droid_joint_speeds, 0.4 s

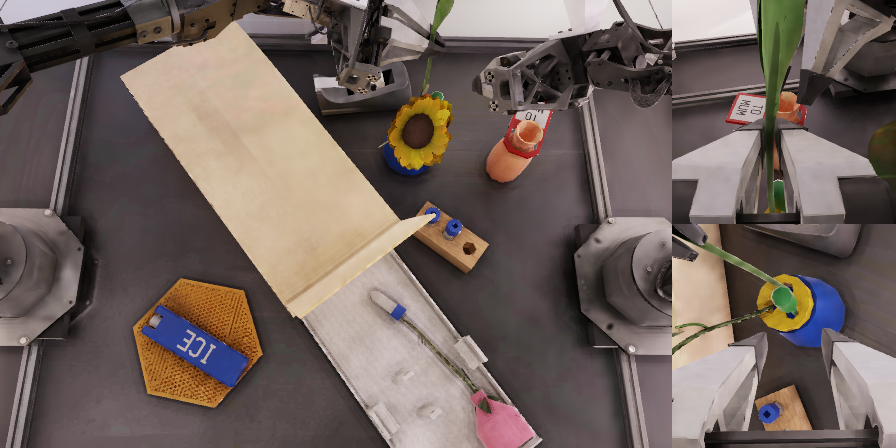R joints -36 -28 37 0 41 30, 196 -195 240, 38 52 -76, 48 -82 -32, 31. L joints 34 22 -7 -79 40 93, 228 -118 269, -14 -94 -30, -99 15 -2, 4. Camera -148 -5 773, 30 0 -95, 1 -100 1

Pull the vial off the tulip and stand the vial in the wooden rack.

[0.00, 0.01, -0.02, 0.01, 0.00, -0.01, 0.51, -0.01, 0.00, 0.04, -0.05, -0.01, 0.06, 1.00]
